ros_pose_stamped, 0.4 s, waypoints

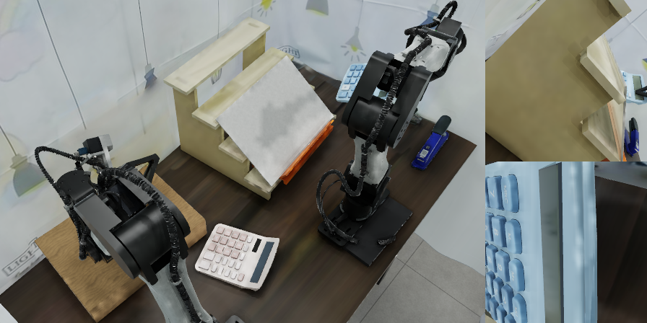R 108 -484 150, 50 -28 -82, -84 -37 -38, 18. L 341 54 164, 16 -99 -3, -65 -13 75, 14. Camera -199 353 881, 43 -46 -77, -73 -68 0
right_pose: {position: {x: 0.1084, y: -0.4843, z: 0.1504}, orientation: {x: -0.774, y: 0.558, z: -0.296, w: 0.034}}
right_gripper: {position: 0.0182}
left_pose: {position: {x: 0.3412, y: 0.0537, z: 0.1640}, orientation: {x: 0.688, y: -0.199, z: 0.302, w: 0.629}}
left_gripper: {position: 0.0140}

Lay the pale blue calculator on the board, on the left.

right_pose: {position: {x: 0.1338, y: -0.4535, z: 0.2486}, orientation: {x: -0.876, y: 0.287, z: -0.369, w: -0.123}}
right_gripper: {position: 0.0000}
left_pose: {position: {x: 0.3410, y: 0.0535, z: 0.1637}, orientation: {x: 0.688, y: -0.199, z: 0.301, w: 0.629}}
left_gripper: {position: 0.0144}
